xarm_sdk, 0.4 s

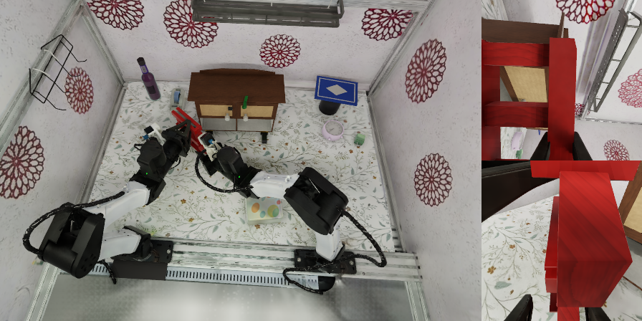R 331 125 130, 63 71 -32, 75 -67 0, 45. L 366 169 224, 93 -36 -3, 5 4 100, 18. Camera -122 -21 935, 46 1 -89, 5 -100 1
right.set_servo_cartesian([330.8, 125.2, 130.3, 179.4, -71.6, 48.7])
right.set_gripper_position(410)
left.set_servo_cartesian([365.9, 169.3, 224.3, 91.9, 3.0, 69.1])
left.set_gripper_position(163)

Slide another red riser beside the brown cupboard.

right.set_servo_cartesian([333.7, 122.6, 129.2, 180.5, -71.3, 48.3])
right.set_gripper_position(358)
left.set_servo_cartesian([366.0, 169.3, 224.4, 91.9, 2.9, 69.1])
left.set_gripper_position(45)
